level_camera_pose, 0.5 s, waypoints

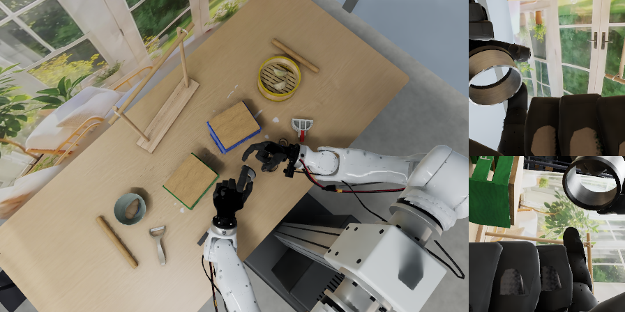R 75 946 158, -61 -52 -60, 78 -27 -56, 52, tips -19 -123 181, -11 -196 186, 3 -140 115, 13 -136 104, 23 -130 90. L 44 940 126, 60 43 67, -33 -63 70, 41, tips -34 126 184, -33 189 186, -9 137 114, 2 136 103, 13 133 91. Camera 1130, 1 98 20, 100 -1 0
R519737290439448440578473444052t500500500i500500500m500500500r500500500l500500500 L511735281560543567467437570041t500500500i500500500m500500500r500500500l500500500

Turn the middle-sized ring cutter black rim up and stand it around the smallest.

R519739287439446443578469446055 L511733282562537569465435567020
